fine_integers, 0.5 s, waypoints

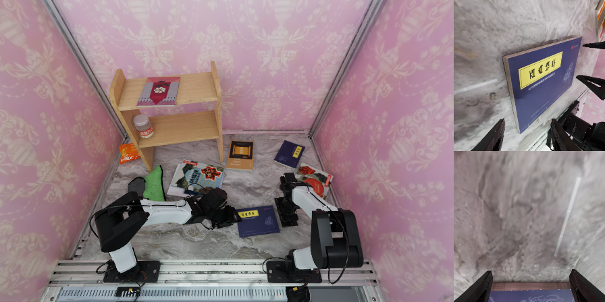R 211 -300 21, 0 1 -100, -99 -12 0, 77. L 182 -88 43, 2 -69 -72, 3 -72 69, 51. Camera -123 -57 885, 64 0 -77, 0 -100 0
21053,-30016,2088,-23445,20837,72,7730,18208,-8819,4305,23794,510,113,5086

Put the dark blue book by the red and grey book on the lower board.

20859,-30055,1887,-23482,20761,80,7744,18409,-9219,4705,23653,524,-154,5146
